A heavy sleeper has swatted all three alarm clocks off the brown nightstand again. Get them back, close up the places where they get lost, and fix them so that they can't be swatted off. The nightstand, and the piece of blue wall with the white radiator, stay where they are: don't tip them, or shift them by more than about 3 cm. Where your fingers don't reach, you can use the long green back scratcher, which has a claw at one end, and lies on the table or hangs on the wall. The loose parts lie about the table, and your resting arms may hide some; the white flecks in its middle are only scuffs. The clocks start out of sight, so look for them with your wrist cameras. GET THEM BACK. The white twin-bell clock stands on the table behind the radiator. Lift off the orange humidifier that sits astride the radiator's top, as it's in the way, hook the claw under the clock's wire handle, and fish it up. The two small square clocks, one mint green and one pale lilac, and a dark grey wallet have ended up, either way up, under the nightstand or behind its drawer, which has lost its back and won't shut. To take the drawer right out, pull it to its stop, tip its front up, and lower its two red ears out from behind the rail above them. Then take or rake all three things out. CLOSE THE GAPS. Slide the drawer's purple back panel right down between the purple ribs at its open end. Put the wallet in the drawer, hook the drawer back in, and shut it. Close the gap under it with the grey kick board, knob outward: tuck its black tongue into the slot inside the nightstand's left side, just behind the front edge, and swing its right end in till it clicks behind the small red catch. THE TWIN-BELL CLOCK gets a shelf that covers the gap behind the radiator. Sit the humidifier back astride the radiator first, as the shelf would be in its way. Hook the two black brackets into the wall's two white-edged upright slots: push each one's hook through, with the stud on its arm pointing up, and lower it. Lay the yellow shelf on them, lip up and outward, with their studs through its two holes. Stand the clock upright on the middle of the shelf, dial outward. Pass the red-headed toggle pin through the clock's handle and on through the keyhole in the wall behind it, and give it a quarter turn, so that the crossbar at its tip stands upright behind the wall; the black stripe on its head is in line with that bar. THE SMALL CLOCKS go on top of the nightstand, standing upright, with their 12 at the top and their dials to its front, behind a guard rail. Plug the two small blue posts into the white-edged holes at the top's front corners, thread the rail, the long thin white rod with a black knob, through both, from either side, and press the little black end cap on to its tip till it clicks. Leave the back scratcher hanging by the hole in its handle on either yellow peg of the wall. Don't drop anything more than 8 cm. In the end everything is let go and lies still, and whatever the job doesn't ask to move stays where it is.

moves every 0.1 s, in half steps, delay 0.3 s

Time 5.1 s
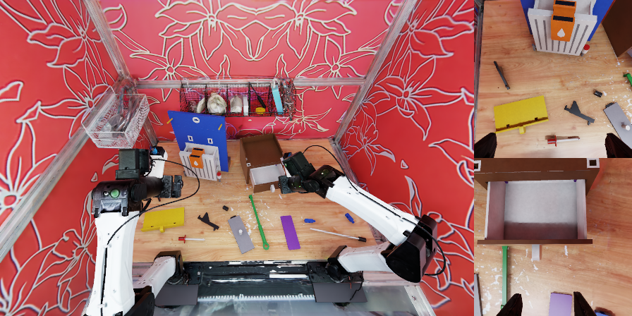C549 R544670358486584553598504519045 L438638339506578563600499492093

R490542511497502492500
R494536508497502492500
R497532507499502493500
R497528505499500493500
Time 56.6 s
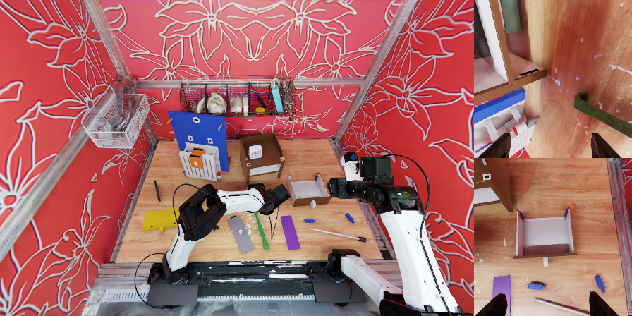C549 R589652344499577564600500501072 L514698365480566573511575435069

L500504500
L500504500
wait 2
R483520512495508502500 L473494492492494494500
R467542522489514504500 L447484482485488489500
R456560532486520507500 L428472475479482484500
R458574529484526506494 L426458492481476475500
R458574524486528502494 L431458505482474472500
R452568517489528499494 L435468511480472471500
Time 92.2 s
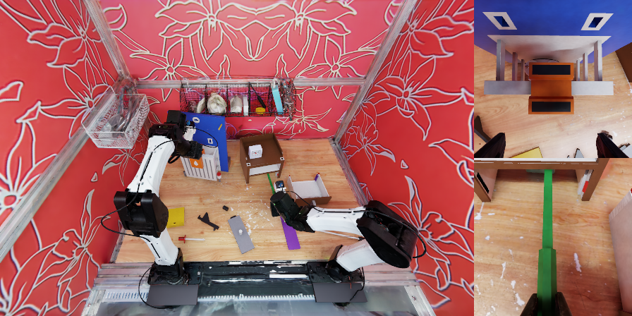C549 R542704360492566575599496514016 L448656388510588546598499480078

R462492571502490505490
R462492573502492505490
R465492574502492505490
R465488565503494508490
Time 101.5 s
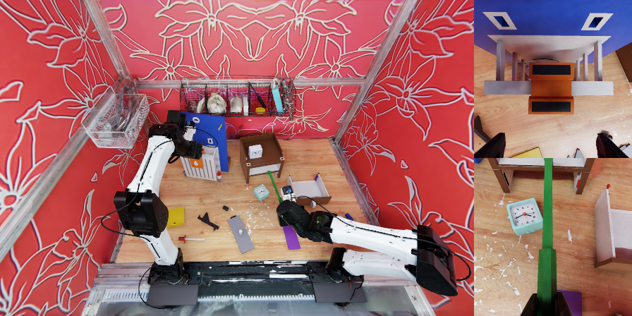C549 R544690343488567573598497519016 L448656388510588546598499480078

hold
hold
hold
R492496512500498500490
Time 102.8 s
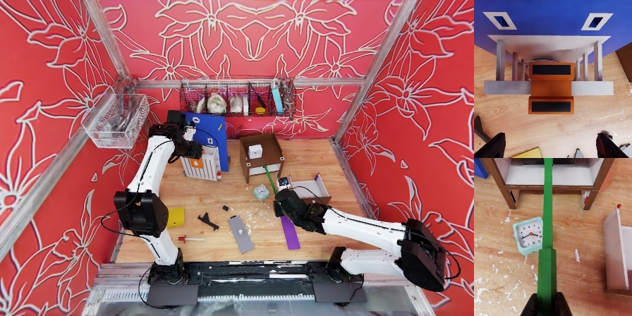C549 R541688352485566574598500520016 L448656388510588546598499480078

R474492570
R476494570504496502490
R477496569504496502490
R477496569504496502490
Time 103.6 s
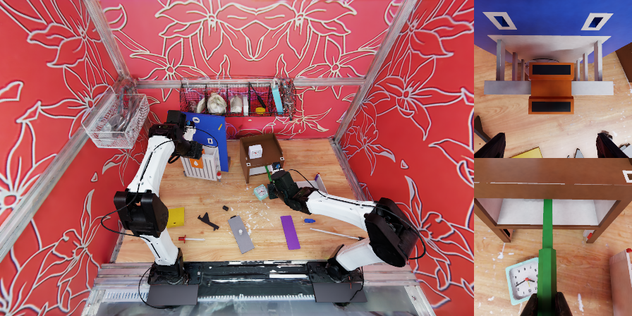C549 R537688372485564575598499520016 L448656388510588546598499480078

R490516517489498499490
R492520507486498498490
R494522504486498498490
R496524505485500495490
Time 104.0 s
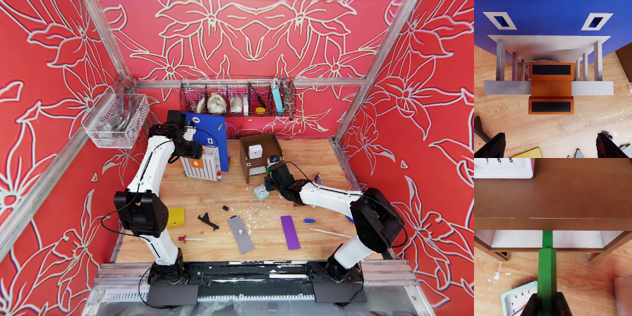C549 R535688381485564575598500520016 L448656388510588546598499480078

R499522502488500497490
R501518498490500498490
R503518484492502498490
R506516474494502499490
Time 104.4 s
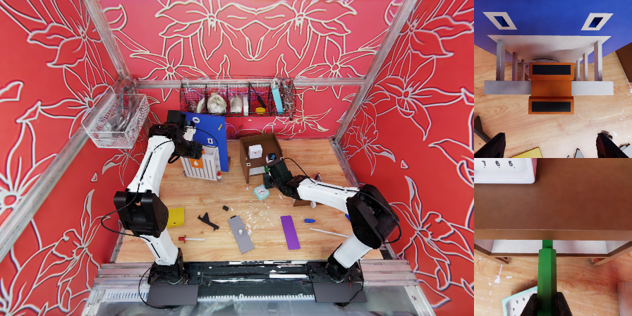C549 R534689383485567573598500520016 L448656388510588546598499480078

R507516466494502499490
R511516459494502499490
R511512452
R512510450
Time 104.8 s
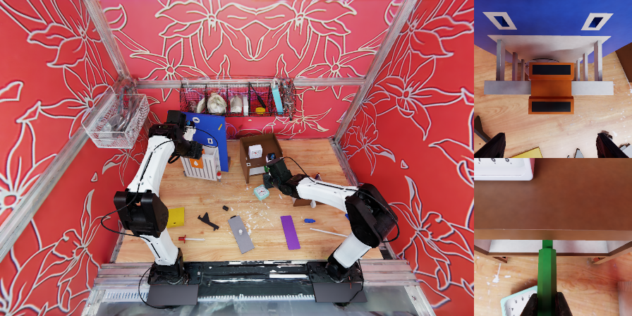C549 R534689383486568571598500520016 L448656388510588546598499480078

R514512451
R515514450495504497490
R517516450495504496490
R517518450495504496490
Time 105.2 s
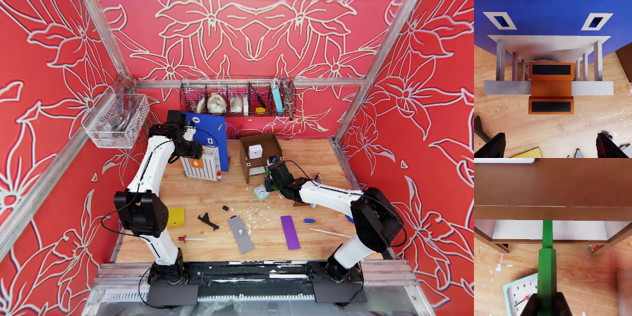C549 R535689378485569571598501521016 L448656388510588546598499480078

R519518449495504496490
R519518449495504497490
R516518461495504497490
R515520463493504497490
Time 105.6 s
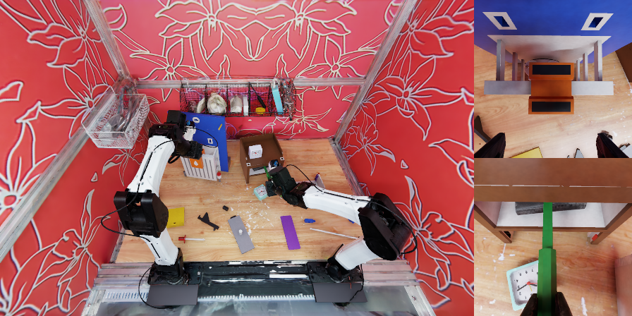C549 R536689373485568571598501521016 L448656388510588546598499480078

R516520466494506495490
R517520464494504495490
R517520468494504495490
R515520467495504496490
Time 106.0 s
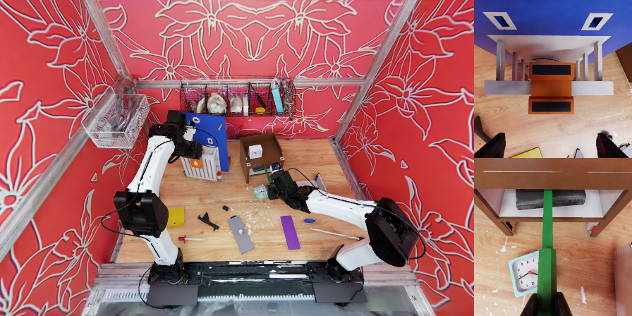C549 R537689369484568571598501520016 L448656388510588546598499480078

R513520467495502496490
R513520464495500496490
R513518468495500497490
R512518475495502496490
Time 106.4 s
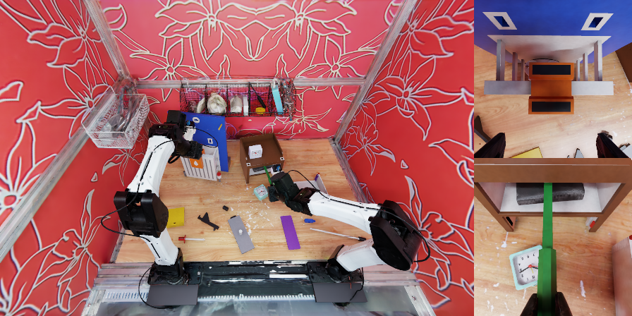C549 R537689367485568571598501520016 L448656388510588546598499480078

R509518480495502496490
R510520483495502496490
R510520483495504496490
R512518484495504496490
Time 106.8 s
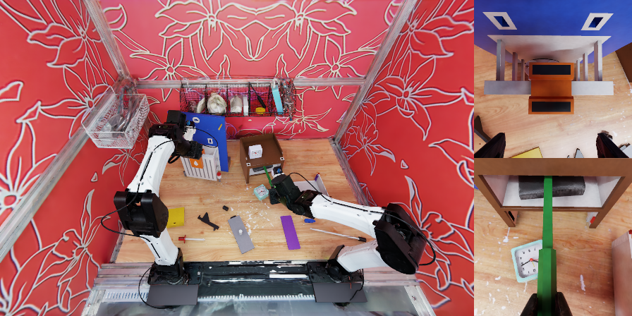C549 R537689364484568571598501521016 L448656388510588546598499480078

R511518485495502496490
R510518489495502497490
R509516491493502497490
R508516493493502497490
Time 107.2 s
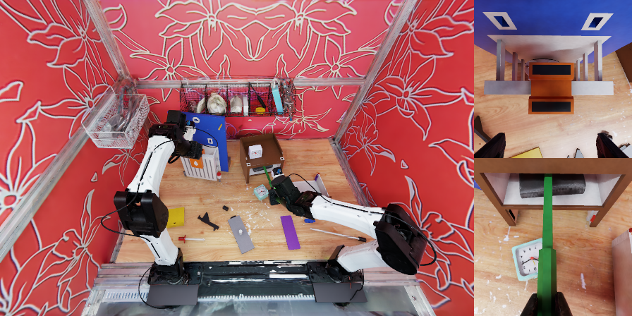C549 R537689363484568572598501521016 L448656388510588546598499480078

R508514493494500495490
R508514493494500495490
R508514493494500495490
R507514494495500496490
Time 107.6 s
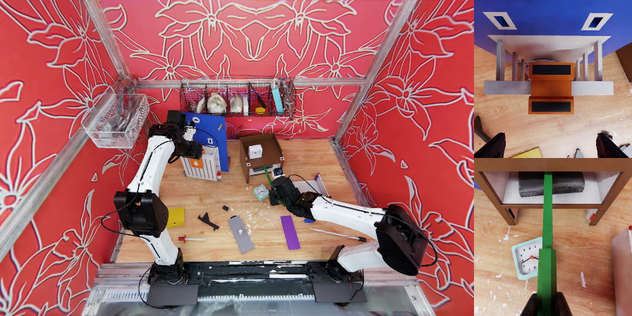C549 R538689363484568572598501520016 L448656388510588546598499480078

R505512494495500496490
R503510495
R504510495
R504510495
R504510495
R504510495
R504510495
R504510495
R504510495
R504508495
R502508496
R502506496
R501504498
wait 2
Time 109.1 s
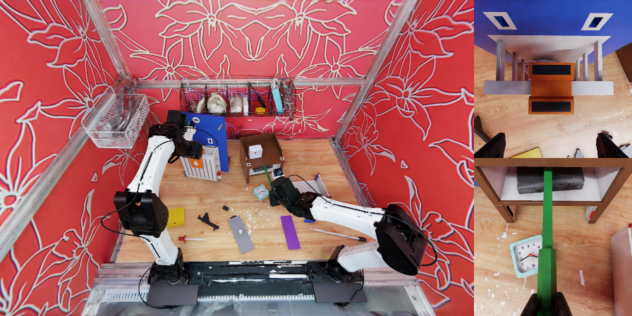C549 R538690362485569571598500520016 L448656388510588546598499480078

R496492509504496502490
R492482518507494503490
R489482537505494503490
R486482553505496503490
R484482563504496502490
R483480565
R483476556502498505490
R482472547501498507490
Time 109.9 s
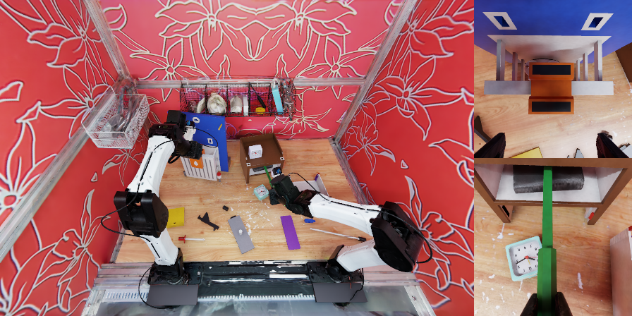C549 R538691365487570570598498521016 L448656388510588546598499480078

R482476538497498507490
R484482530495496506490
R483484532495496506490
R484484534497498505490
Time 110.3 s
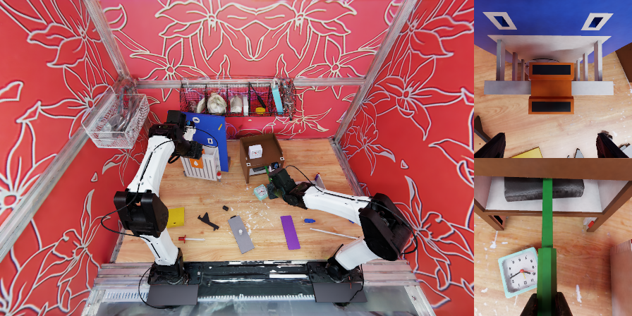C549 R538692371489573567598497520016 L448656388510588546598499480078

R485486528499498506490
R480474528507498508490
R483468518511498510490
R487470509513500510490
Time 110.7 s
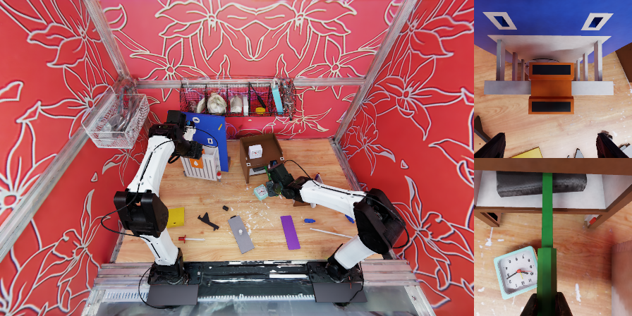C549 R538694372490578561598497520016 L448656388510588546598499480078

R487470499513500510490
R489472490511500510490
R493472486511500510490
R492472483511498510490
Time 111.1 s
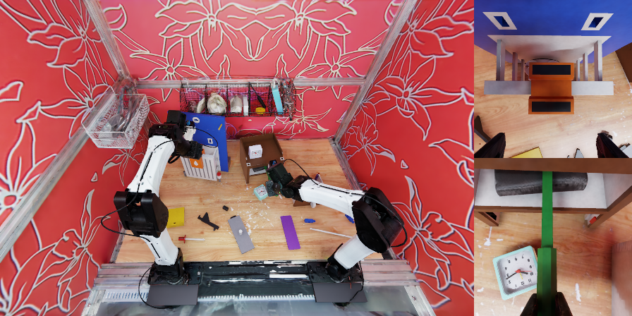C549 R538694372491579560598497519016 L448656388510588546598499480078

R493472481511498510490
R491472481509498509490
R488472492509498509490
R487472494509496509490
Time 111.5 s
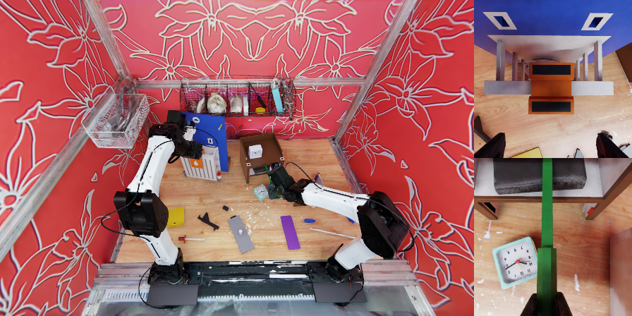C549 R539694368491579561598497518016 L448656388510588546598499480078

R487474494511496510490
R487474490511496510490
R485472491511496510490
R482472492511494510490
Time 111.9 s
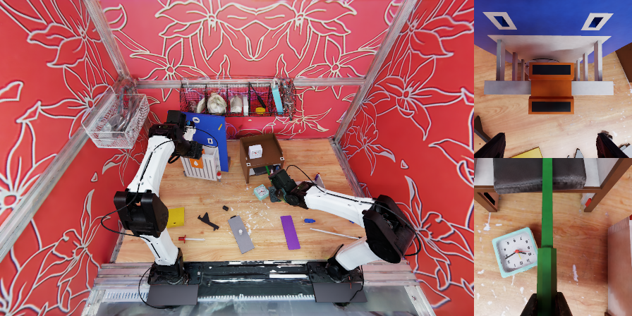C549 R540694365492579561598497518016 L448656388510588546598499480078

R479472492511494510490
R479470497511492510490
R479470503510494511490
R479470508510494511490
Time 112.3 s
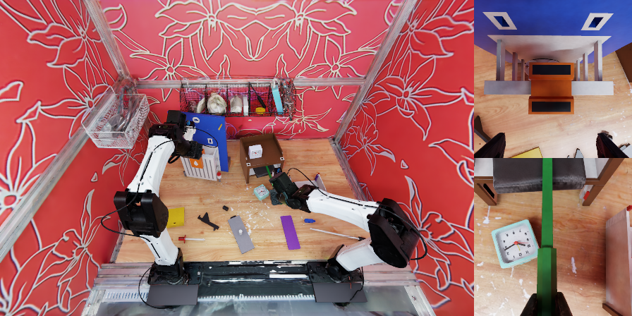C549 R541694362492579561598497517016 L448656388510588546598499480078

R478470510510494511490
R478470510510494511490
R476470509510494511490
R477472511510494511490
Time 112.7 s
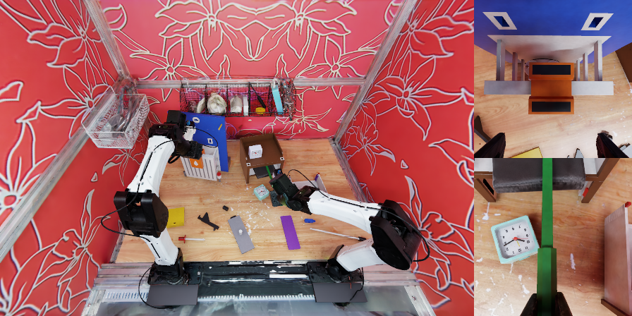C549 R542694361493579561598496517016 L448656388510588546598499480078

R479474512510494511490
R478474514510496511490
R480476515511496510490
R481478517512498508490
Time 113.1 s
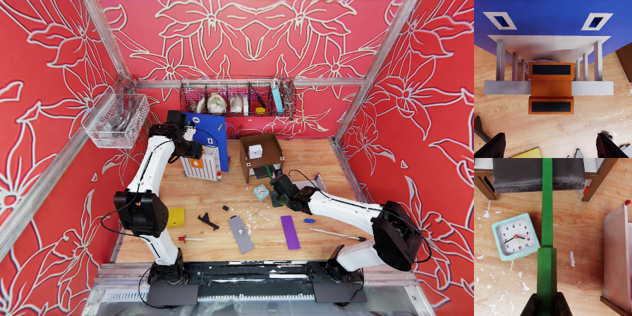C549 R542694360492579560598496518016 L448656388510588546598499480078

R487480518510500507490
R494482517509502504490
R499484515508502502490
R501488512506502501490
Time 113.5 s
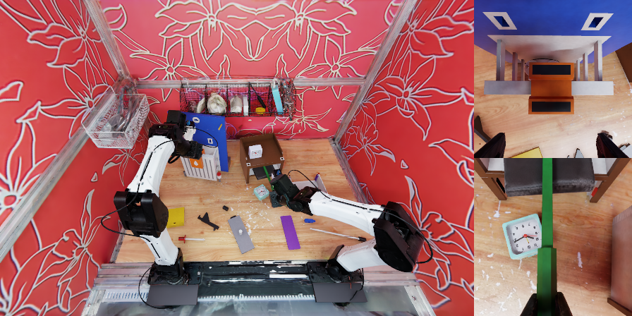C549 R539693359488579560598499521016 L448656388510588546598499480078

R503490508
R504492506
R505494504
R505496504
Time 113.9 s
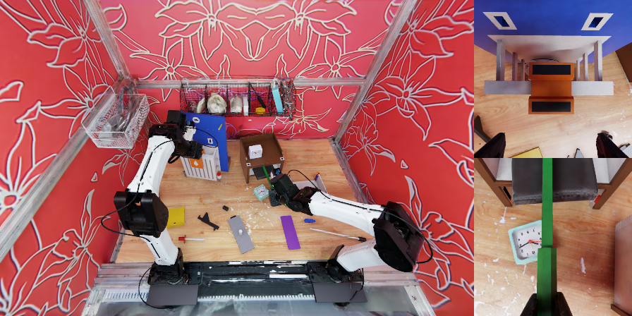C549 R538692360486577562598500522016 L448656388510588546598499480078

R503496504
hold
hold
hold
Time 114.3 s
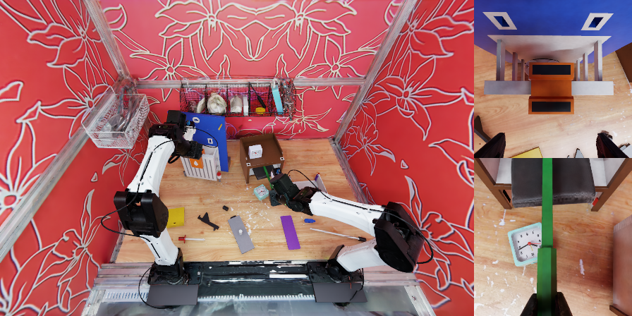C549 R538691361486576563598500521016 L448656388510588546598499480078

R498492508505502503490
R496488514510502502490
R497488512509502504490
R498492508507502503490
R498496504
hold
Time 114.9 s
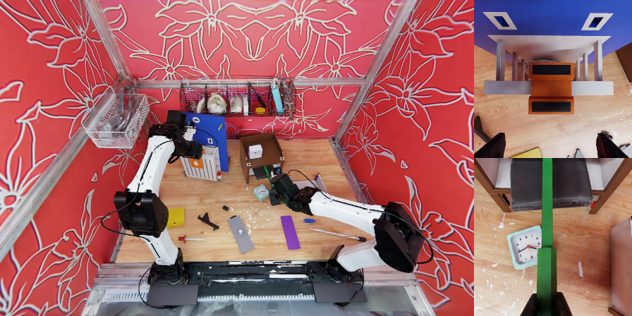C549 R538691362487575564598499521016 L448656388510588546598499480078

hold
hold
hold
hold
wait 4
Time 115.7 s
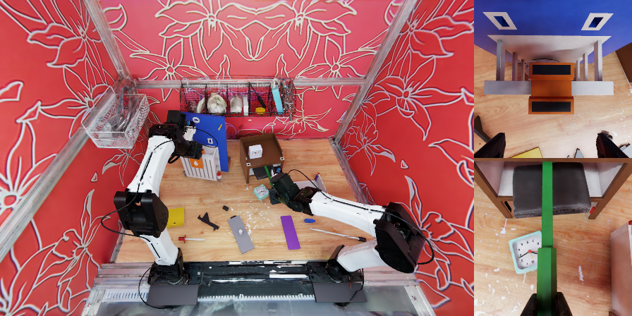C549 R538689363486573566598500520016 L448656388510588546598499480078

hold
hold
R504492495501502498490
R508480493502504496490
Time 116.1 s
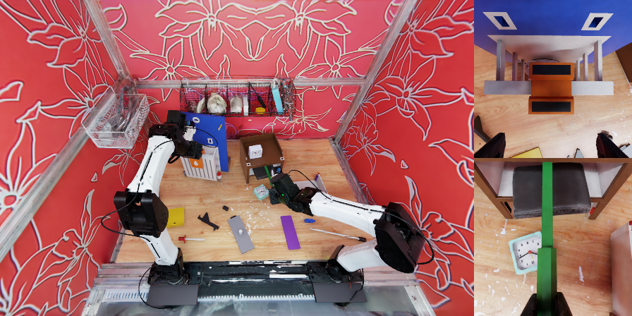C549 R538690363486573567598500520016 L448656388510588546598499480078

R515482478502504496490
R518482466502506496490
R517484455
R518488451503506499490
R519490445502506501490
R522494440500506500490
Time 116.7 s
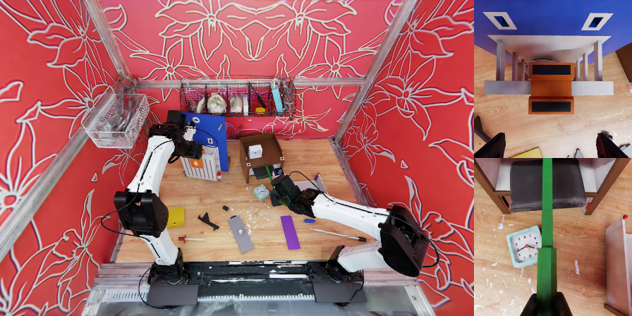C549 R540689359488574567598498519016 L448656388510588546598499480078

R529500434497508496490
R538506429495510491490
R543498427495512491490
R544492430495512491490
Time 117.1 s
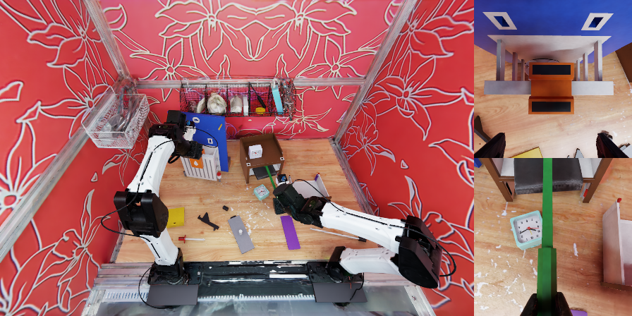C549 R541688351488573567598499519016 L448656388510588546598499480078

R544496434492510489490
R529488429491502491490
R511476424492494494490
R507476443494494495490
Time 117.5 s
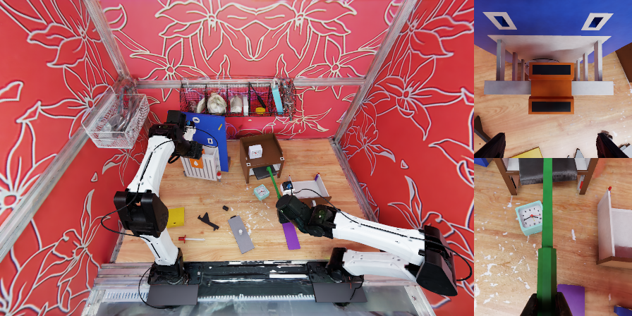C549 R543684340487571569598501518016 L448656388510588546598499480078

R512482470495500496490
R522498490495506491490
R520504494496504489490
R516502494495504491490
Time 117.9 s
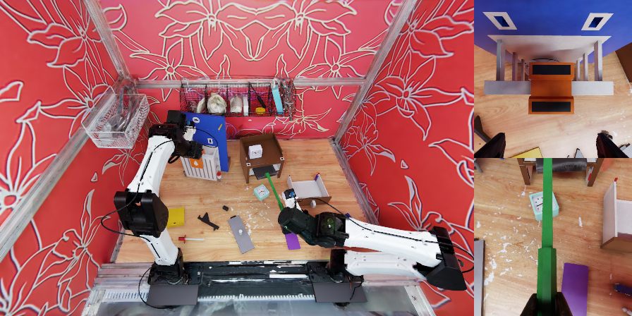C549 R542680330482571568597502523016 L448656388510588546598499480078

R515502496495502491490
R511500496497502492490
R508502497498500495490
R504502497
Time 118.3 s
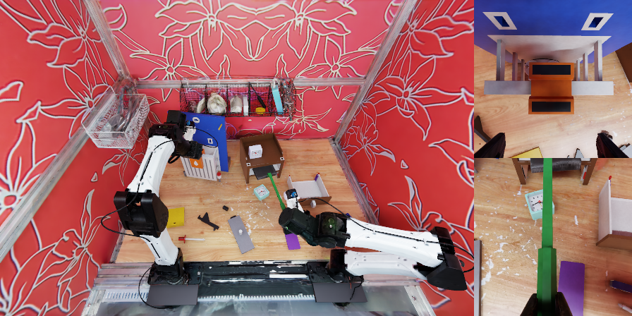C549 R544680330485572568598501521016 L448656388510588546598499480078

hold
hold
hold
hold
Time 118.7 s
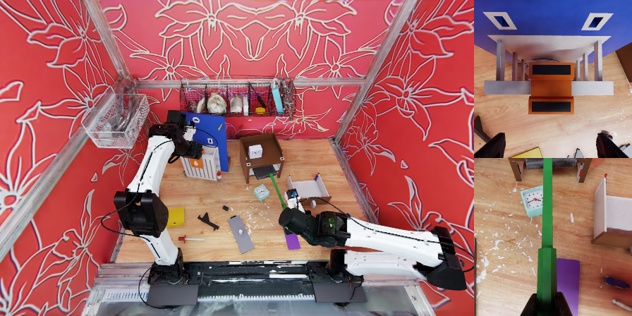C549 R545680330487573567598499520016 L448656388510588546598499480078

hold
L505516513503500499500
L506530525504500500500
L507540532
L508538535507500499500
L510532536507500499500
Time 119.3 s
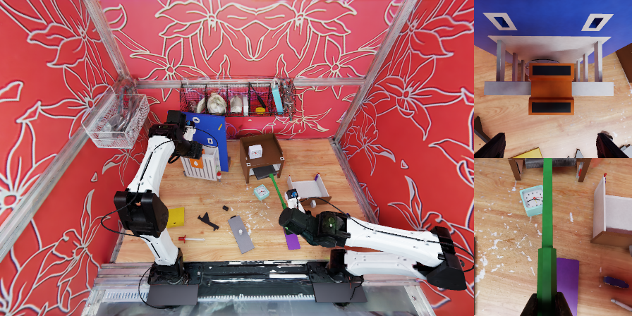C549 R545680330487573567598498520016 L448657389510588546598499480078

L508532526
L508528521501500498500
L507528514
L506528511497500501500
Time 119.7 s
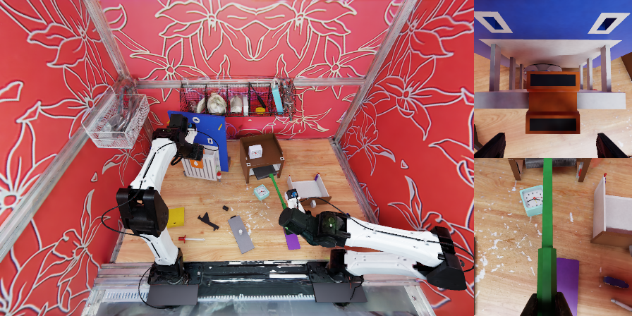C549 R545680330487573567598498520016 L448662392510587548598499480078

L506530507
L506532507496500500500
L506528505
L508520506
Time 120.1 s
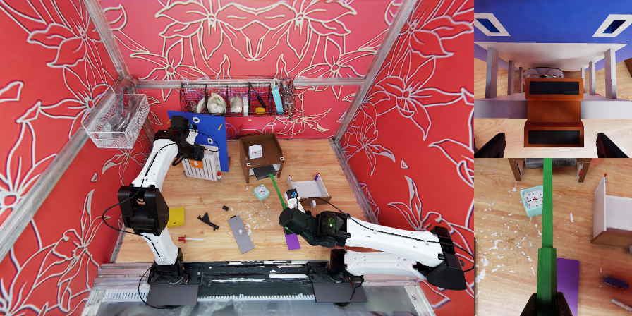C549 R545680330487573567598499520016 L448664393510587548598499480078

L506516505
L506514505
L507514503
L507514503
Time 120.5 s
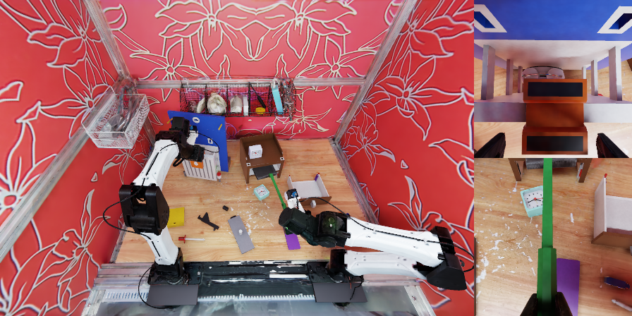C549 R545680330487573567598499520016 L448666394510588547598499481078

L507512503
L505508503
L502504501
hold
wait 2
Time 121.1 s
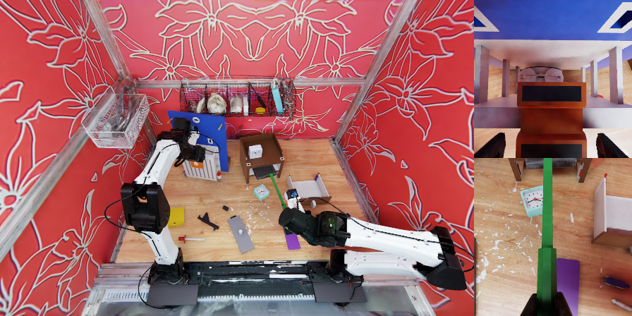C549 R545680330487573567598499520016 L449668394510588546598499480078

L501500498500500500460
L501498498500500500460
L501498498500500500460
L498498499500500500460
L500498500500502500460
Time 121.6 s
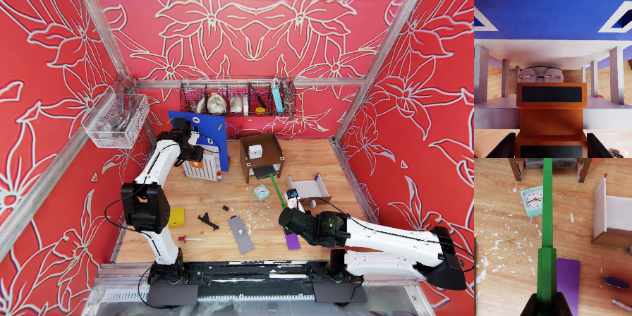C549 R545680330487573567598499520016 L449668394510588546598499480057

L500498500500502500460
hold
hold
hold
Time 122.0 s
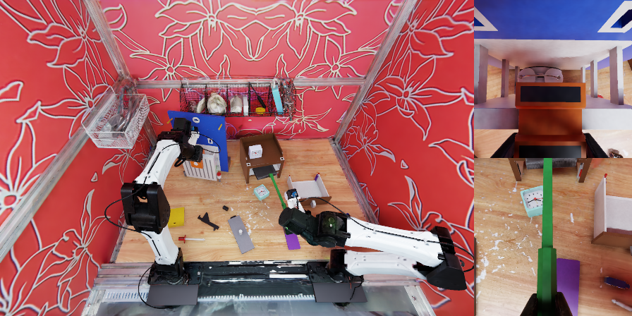C549 R545680330487573567598499520016 L449668394510588546598499480054

hold
L498490495
L498480490497500501490
L498462486
L499446484495500502490
L498428495500500500490
L500420504503500499490
L500446504
L499474502
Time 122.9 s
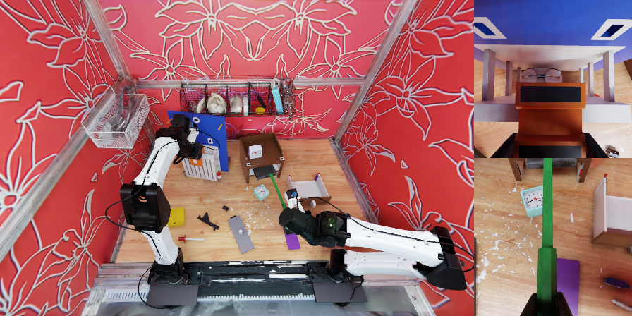C549 R545680330487573567598499520016 L449662394510588547598499481054

L499492502
L501496503
L501494503
L500494504
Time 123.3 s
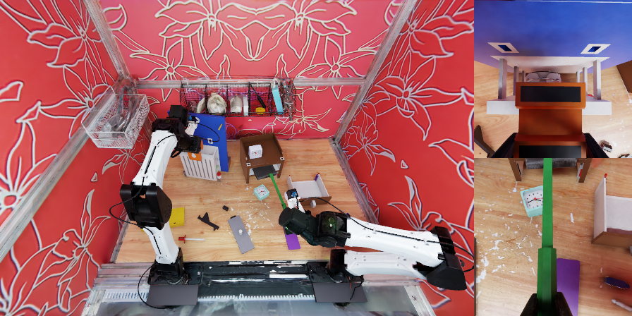C549 R545680330487573567598499520016 L449654395510588547598499481054

L500492504
L502492505
L503494504
hold
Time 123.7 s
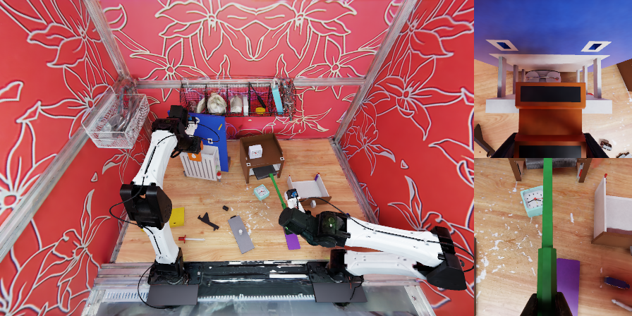C549 R545680330487573567598499520016 L449655394510588546598499481054

hold
hold
L495498473
L486498445502502501490
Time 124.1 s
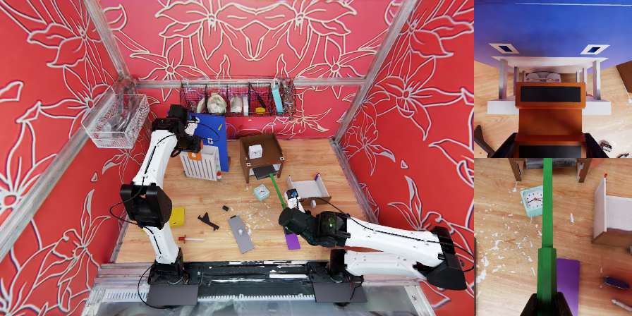C549 R545680330487573567598499520016 L449654395510588547598499481054

L484498417499498497490
L482482406502492492490
L485474433506490492490
L484498459497478488490
L481526480486468482490
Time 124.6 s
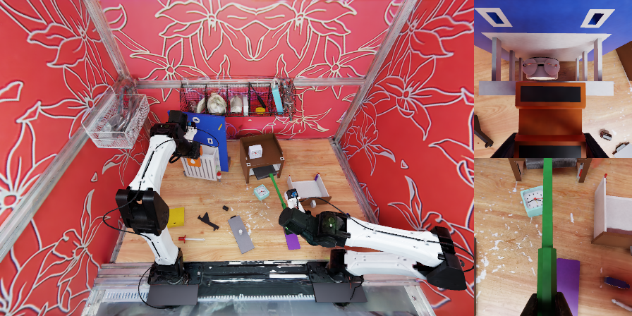C549 R545680330487573567598499520016 L448656387511589544598498480054

L476550484477460478490
L475558484472454476490
L478560481470452475490
L481560480468452474490
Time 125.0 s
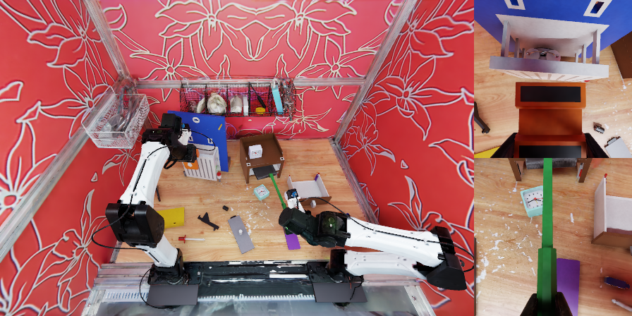C549 R545680330487573567598499520016 L446654381511588546599493489054

L480558477469450477490
L479556475469450477490
L480556473469448477490
L480554473467448476490
